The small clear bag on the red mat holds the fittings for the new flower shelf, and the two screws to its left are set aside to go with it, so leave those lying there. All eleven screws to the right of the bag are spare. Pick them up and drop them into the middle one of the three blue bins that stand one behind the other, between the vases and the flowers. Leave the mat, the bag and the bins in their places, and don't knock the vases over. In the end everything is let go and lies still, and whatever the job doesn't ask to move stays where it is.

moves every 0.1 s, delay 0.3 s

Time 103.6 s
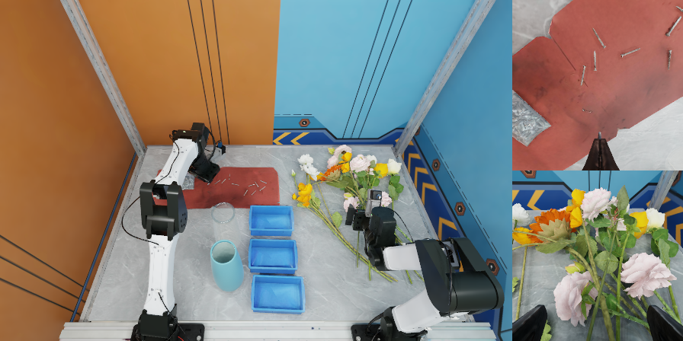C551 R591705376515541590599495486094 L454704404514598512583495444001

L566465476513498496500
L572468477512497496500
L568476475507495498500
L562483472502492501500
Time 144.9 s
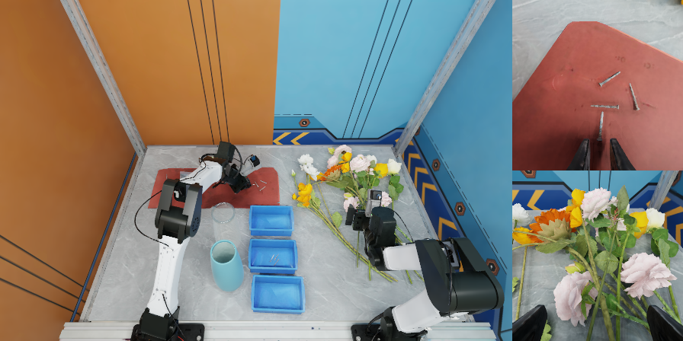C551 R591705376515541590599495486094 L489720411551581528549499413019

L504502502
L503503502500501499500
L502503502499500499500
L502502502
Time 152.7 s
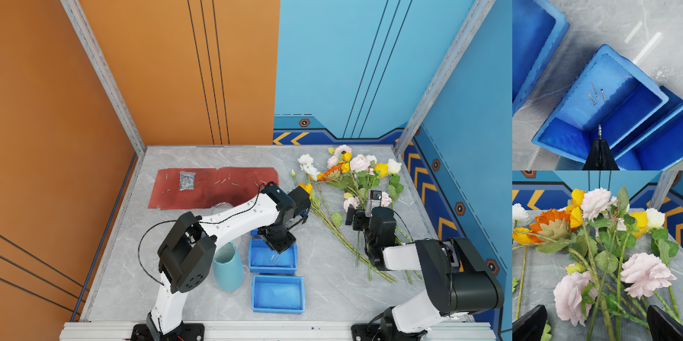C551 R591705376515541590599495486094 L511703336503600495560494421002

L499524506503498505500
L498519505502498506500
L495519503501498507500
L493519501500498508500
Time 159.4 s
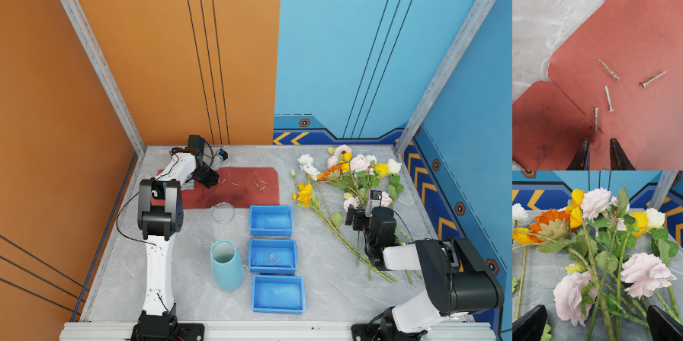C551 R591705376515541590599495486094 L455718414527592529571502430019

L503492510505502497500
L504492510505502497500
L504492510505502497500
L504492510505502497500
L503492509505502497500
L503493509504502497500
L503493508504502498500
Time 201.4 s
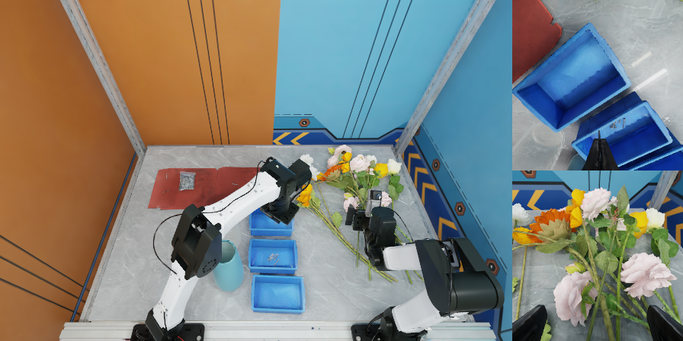C551 R591705376515541590599495486094 L514693353504600508578502438002

L500550496
L503543500
L503531501
L501524499
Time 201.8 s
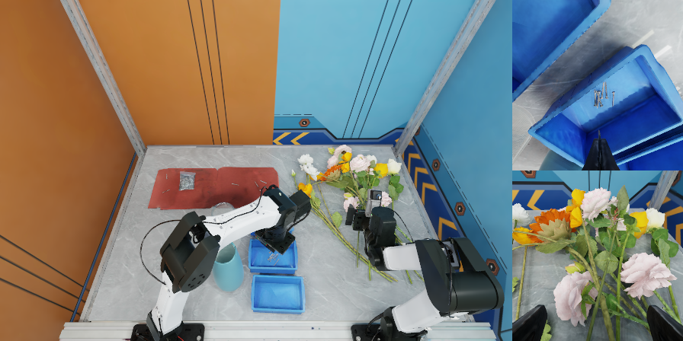C551 R591705376515541590599495486094 L509706337498600499576501435002

L499519498497499502500
L496518496496499504500
L494519494495499505500
L493519493495499505500
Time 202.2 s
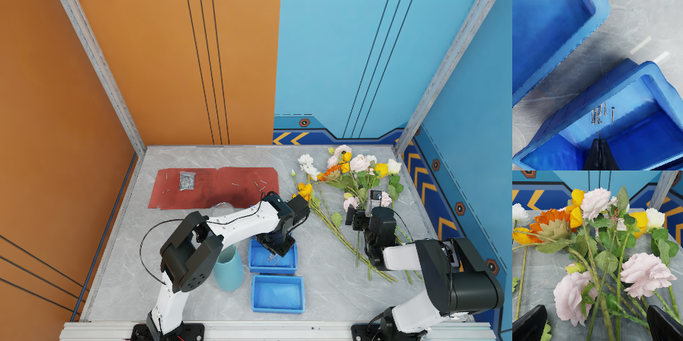C551 R591705376515541590599495486094 L511711339502600502576500435002

L493518493495499505500
L493518493495499505500
L493518493495499505500
L493518493495499505500
L493518493495499505500
L492518493495499506500
L492518493495499506500
L493518494495499505500
L493517494496499505500
L493516494496500505500
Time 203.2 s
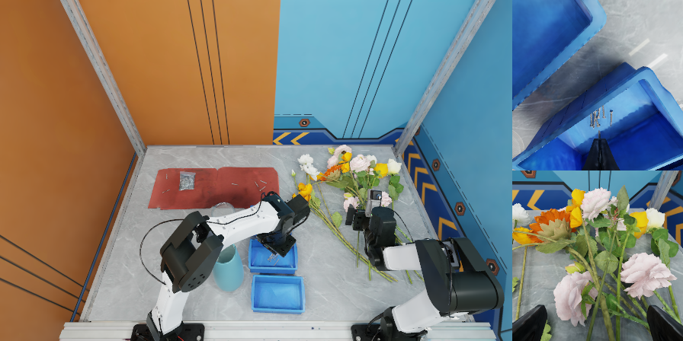C551 R591705376515541590599495486094 L512711339503600502576499435002

L493516495496500505500
L494515495496500505500
L494515495496500505500
L494515495496500505500
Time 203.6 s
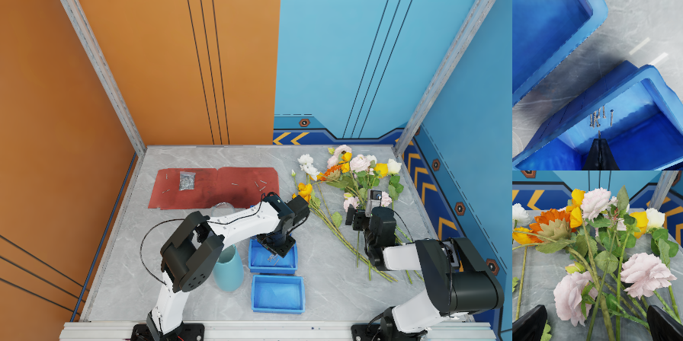C551 R591705376515541590599495486094 L512711338503600502576499435002

L494515495496500505500
L494515495496500505500
L495512496497500504500
L496507497498500502500
L497502498
L498501498
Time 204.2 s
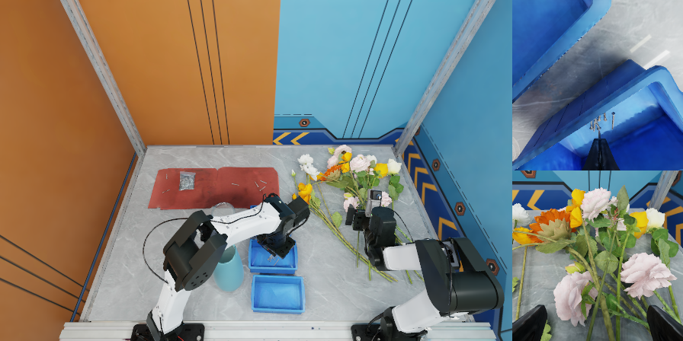C551 R591705376515541590599495486094 L511715338500600499576500435002

hold
hold
L499500499500500501515
L499500499500500501515
L499500499500500501510
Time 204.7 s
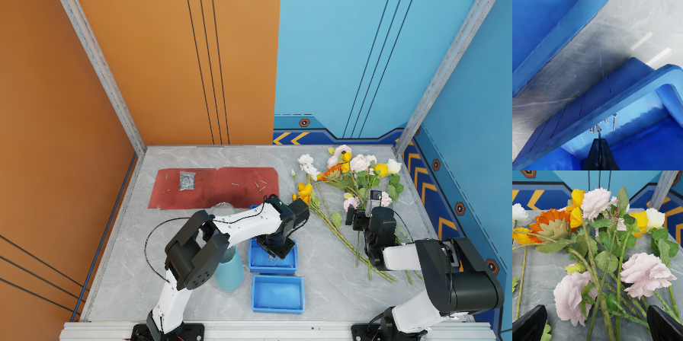C551 R591705376515541590599495486094 L511715338499600499576500435002

hold
L498500500
L498500500
L499486501501500499500
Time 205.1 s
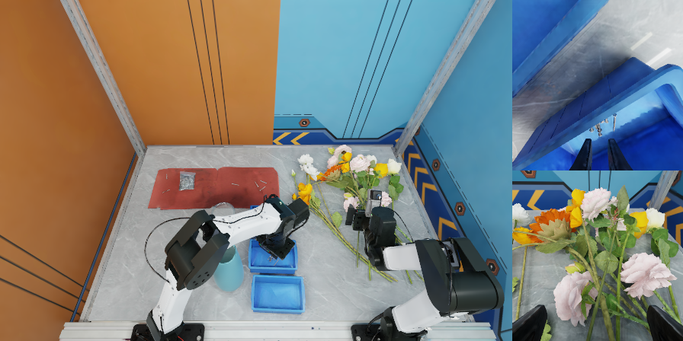C551 R591705376515541590599495486094 L511715338499600499576500435016

L500472502502501498500
L506451514505502494500
L514431526509504489500
L520430548512505485500
L519439562513506485500
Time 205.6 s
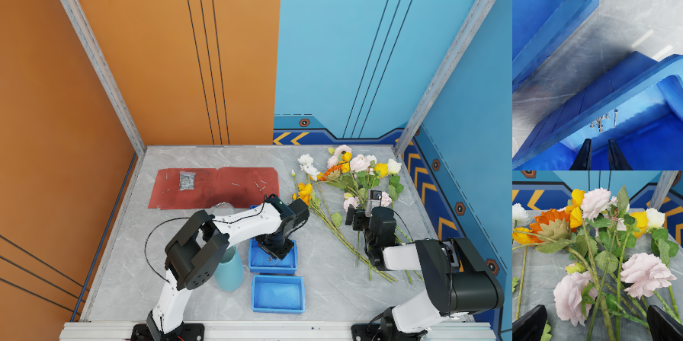C551 R591705376515541590599495486094 L510714337498600498576500435016

L513463572512507486500
L509488576511509488500
L500511575510510488500
L499515578512511486500
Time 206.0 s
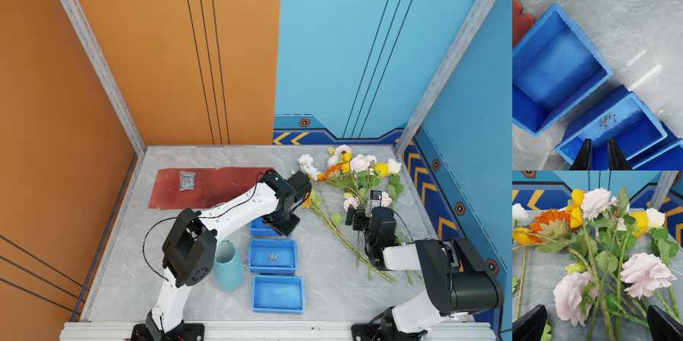C551 R591705376515541590599495486094 L516695353512599510575498434016

L495512580516512482500
L492510582519513480500
L487512578520513479500
L482517572520514480500
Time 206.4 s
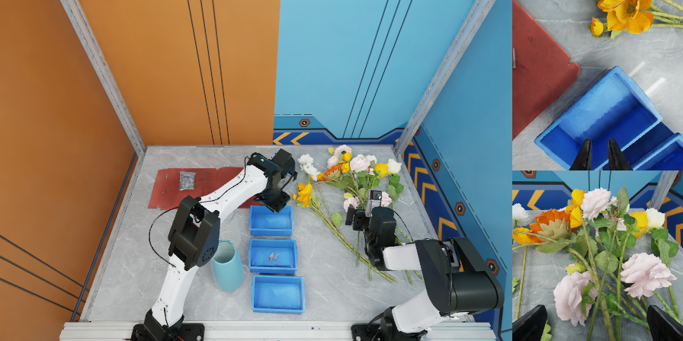C551 R591705376515541590599495486094 L512700375520597514572496431016

L486521559518513482500
L492520550518513483500
L504514536516511486500
L511508528514509489500
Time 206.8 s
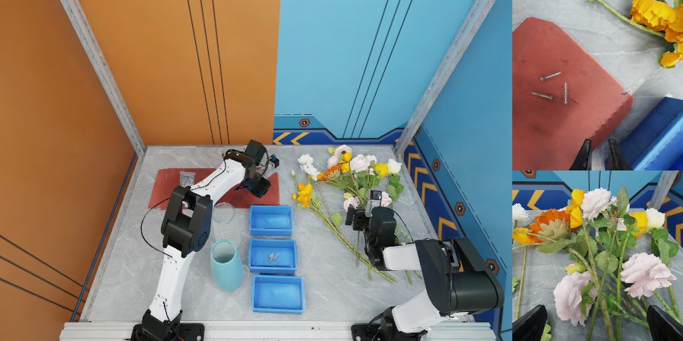C551 R591705376515541590599495486094 L502709396535591523567493426016

L515498520512508491500
L515492516511506493500
L512489512509505494500
L510490510508504495500
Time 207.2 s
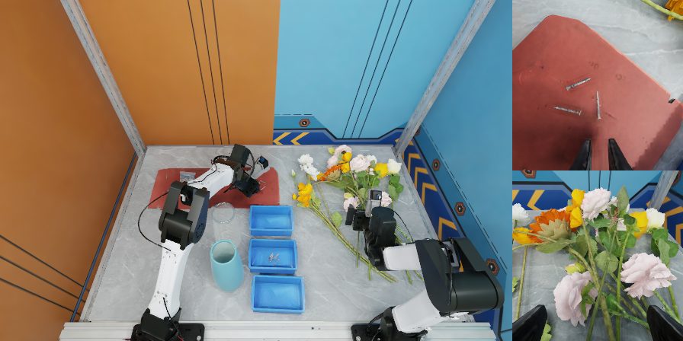C551 R591705376515541590599495486094 L497718404544586527563492423016

L509491509507504495500
L509491508506503496500
L508490508506503496500
L508490508506503496500
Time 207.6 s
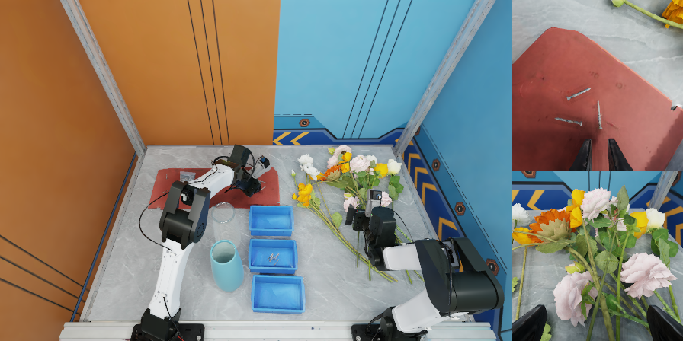C551 R591705376515541590599495486094 L499718405546584529561493421016

L508490509506503496500
L508491508506503496500
L508490509506503496500
L508490508506503496500
L508490508506503496500
L508490509506503496500
L508490509506503496500
L508490508506503496500
L508490508506503496500
L508490508506503496500
L508490509506503496500
L508490508506503496500
L507491508505503496500
L506492507505502497500
L506492507505502497500
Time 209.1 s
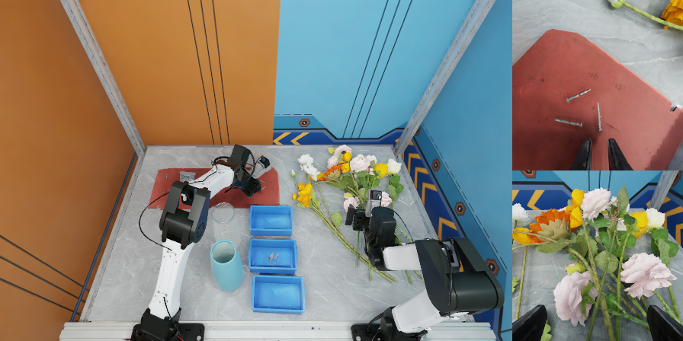C551 R591705376515541590599495486094 L499718405547583529561494421016

L506492507505502497500
L505493507504502497500
L505493506504502497500
L505493506504502497500
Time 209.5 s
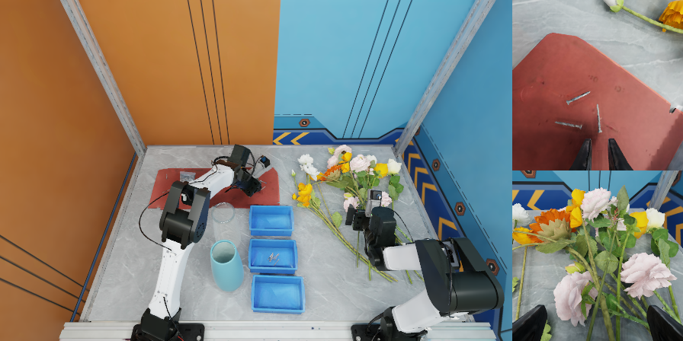C551 R591705376515541590599495486094 L499718406548583530560494420016

L507496506504503497500
L509498507504504497500
L510501507503505497500
L510502508503506497500
L512497511504506496500
L513492512506507495500
L500500500500500500500
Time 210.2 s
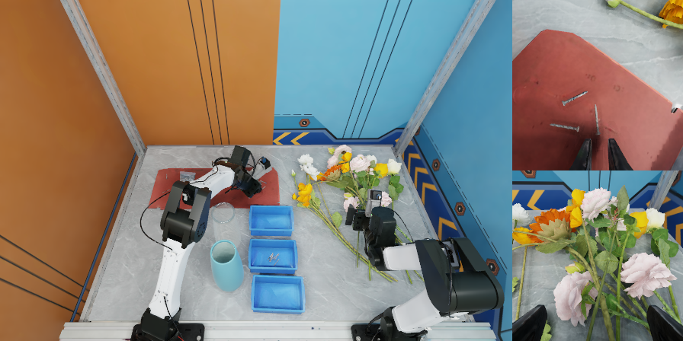C551 R591705376515541590599495486094 L500720405548583528559493419016

L500500500500500500500
hold
L500497501
L500497501
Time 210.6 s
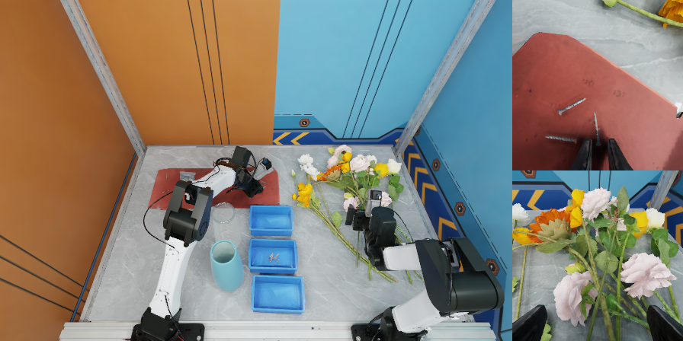C551 R591705376515541590599495486094 L501722406550582526556492418016

L499503500499500500500
L499508499498500501500
L499508499498500501495
L500508498498500501495
L500508499498500501494
L499508499498500501495
L499508499498500501495
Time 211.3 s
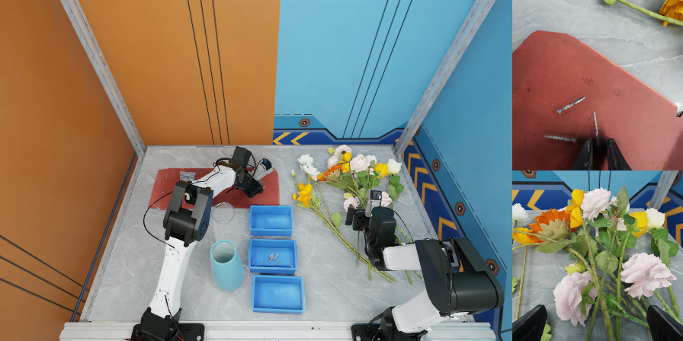C551 R591705376515541590599495486094 L501722406550582526556492418014

L499508499498500501495
L499508498
L500507499
L500507498
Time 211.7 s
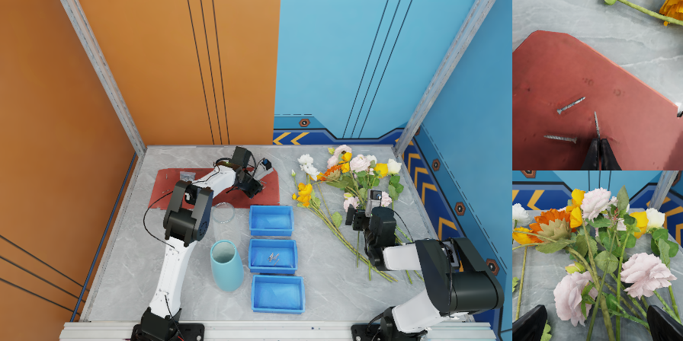C551 R591705376515541590599495486094 L501722406550582526556492418004

L499508498498500501507
L499490500500500500500
L500472501
L495460497
L490448496
L485444494504500499500
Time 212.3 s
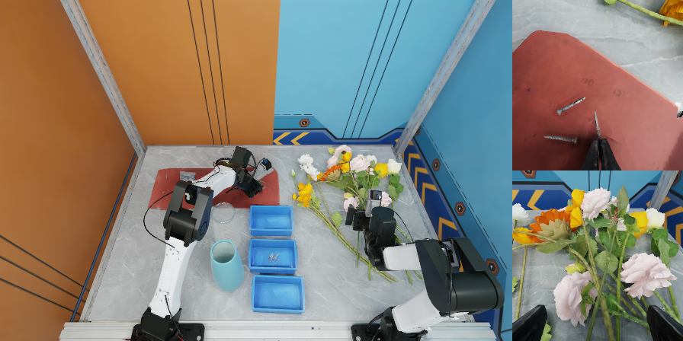C551 R591705376515541590599495486094 L501722406550583526556492418003

L483435496507500498500
L484439499508500497500
L487451499507501497500
L493468498505501498500
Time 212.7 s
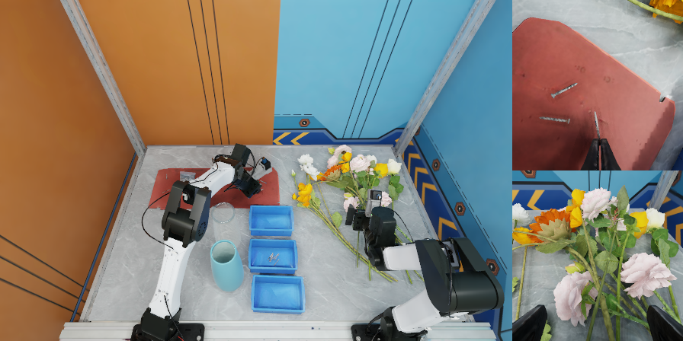C551 R591705376515541590599495486094 L499717402548585521557488418003

L497478497504502498500
L500479498504502498500
L501475501505501497500
L501474503506501497500
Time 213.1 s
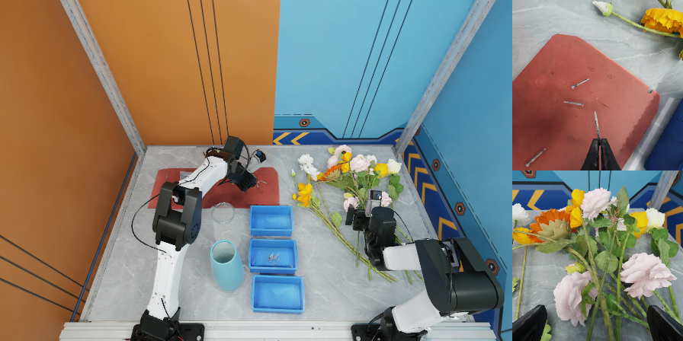C551 R591705376515541590599495486094 L495708402548585524558490419003

L501473503506501497500
L501473503506501497500
L501474503506501497500
L501473503506501497500
L501473504506501496500
L501473504506501496500
L502473504506501496500
L502473504506501497500
L501473504506501497500
L501473504507501497500
L502473504507501496500
L502473504507501496500
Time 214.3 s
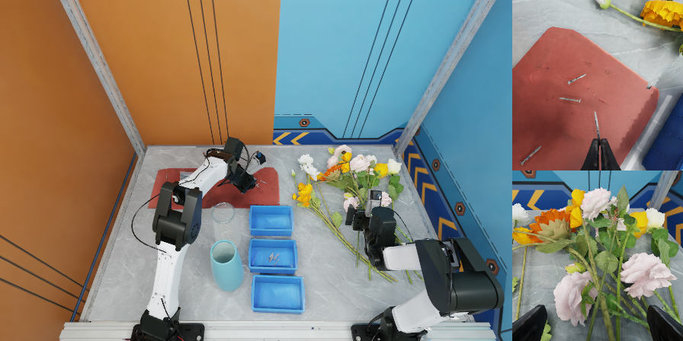C551 R591705376515541590599495486094 L494709401547585522557489419003

L502473505507501496500
L502471506507501496500
L502471506507501496500
L502471506507501496500
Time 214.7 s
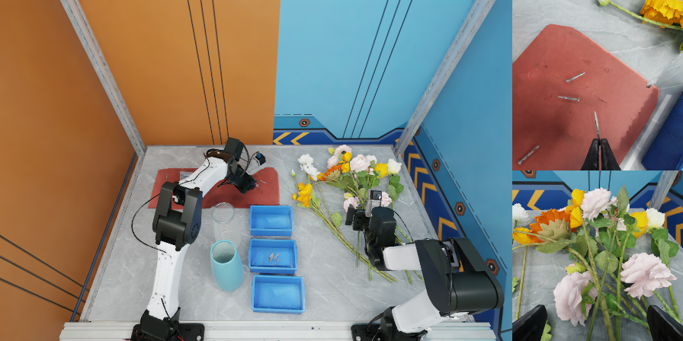C551 R591705376515541590599495486094 L494710401547586522557489419003

L502471506508501496500
L502471506507501496500
L502473506507501497500
L502476505506501497500
L501477505506501497500
L501478505506501497500
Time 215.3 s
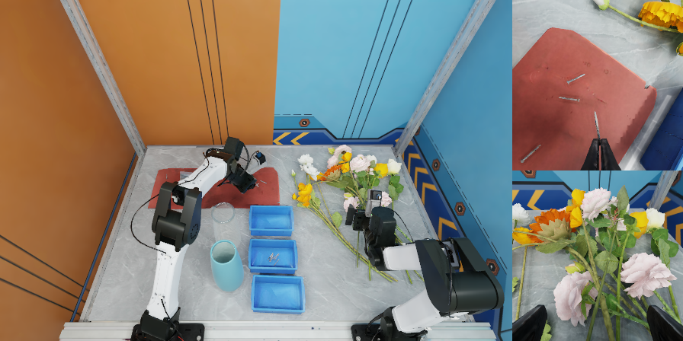C551 R591705376515541590599495486094 L494708401548585522557489419003

L503469497506503499500
L505461489505505501500
L515455467503511507500
L523452450502515512500
L533455433502518515500
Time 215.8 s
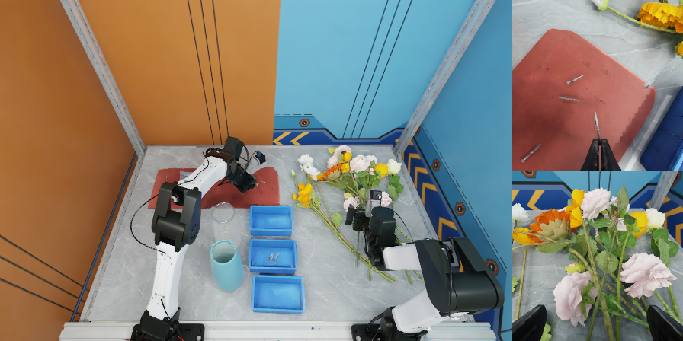C551 R591705376515541590599495486094 L494707400548585522557489418003

L533461424501519516500
L523471421500516517500
L513483420499514518500
L504497419498511517500
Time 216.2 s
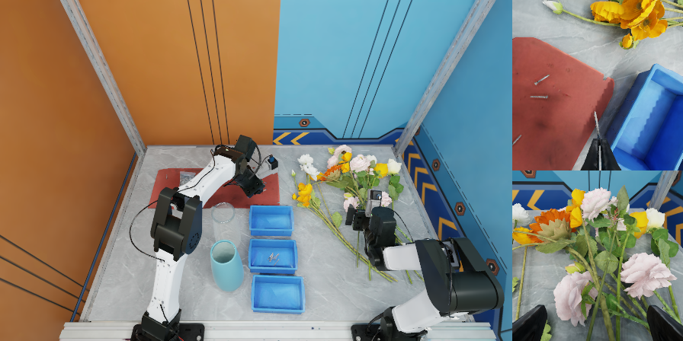C551 R591705376515541590599495486094 L503697385542590514544494411003

L501503419499510516500
L495519429500508514500
L494531441501506511500
L494542465502504508500
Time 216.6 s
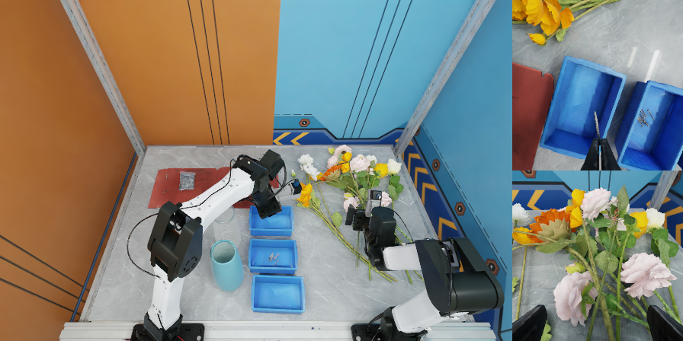C551 R591705376515541590599495486094 L511693359529595505527497404003

L498545485504502505500
L504535502506500501500
L507531507506500500500
L507521508504499499500
